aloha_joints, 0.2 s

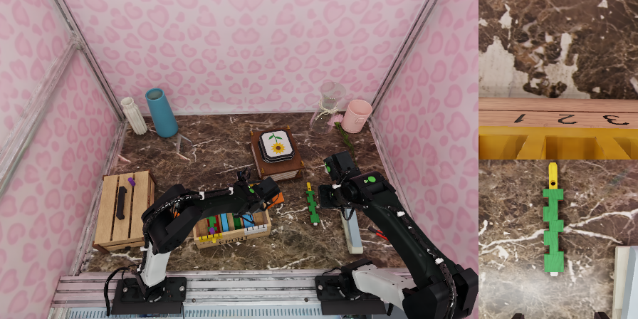R joints 19 65 60 -66 7 17, 223 -245 170, 33 0 -94, 1 -100 0, 44. L joints -56 114 74 -39 -22 -63, 275 12 29, 41 7 -91, 18 -98 0, 51. Camera -136 20 940, 55 1 -83, -1 -100 -2
[-0.974, 1.987, 1.293, -0.685, -0.389, -1.107, 0.56, 0.329, 1.129, 1.040, -1.159, 0.122, 0.303, 0.48]

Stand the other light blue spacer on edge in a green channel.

[-0.974, 1.987, 1.293, -0.685, -0.389, -1.107, 0.13, 0.329, 1.129, 1.040, -1.159, 0.122, 0.303, 0.49]
